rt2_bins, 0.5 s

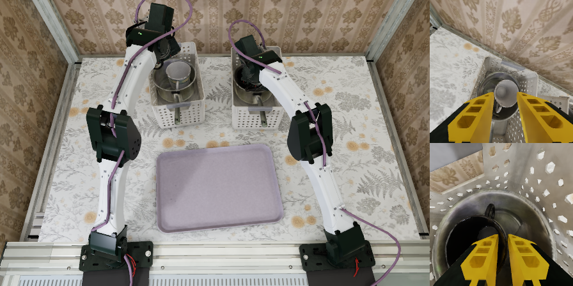R 572 -120 79, 52 -20 -83, -41 -91 -4, 15. L 582 195 207, 65 8 -75, 41 -87 26, 36. Camera -161 28 956, 48 0 -88, 0 -100 0

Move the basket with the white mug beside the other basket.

0 127 128 180 139 107 128 215 124 131 126 134 131 122 157
